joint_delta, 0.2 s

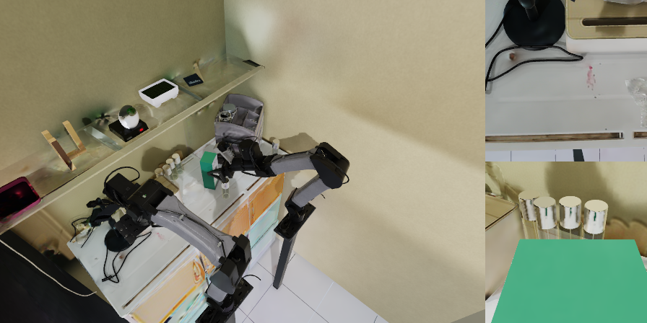R joints 10 67 30 20 -16 -5, 358 -102 140, 85 44 -29, 46 -89 -2, 92. L joints 12 77 98 -84 7 12, 276 262 253, 46 -2 -89, -2 -100 2, 92. Camera -212 374 946, 45 -52 -73, -76 -65 0

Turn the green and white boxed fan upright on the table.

R499502506504511501500
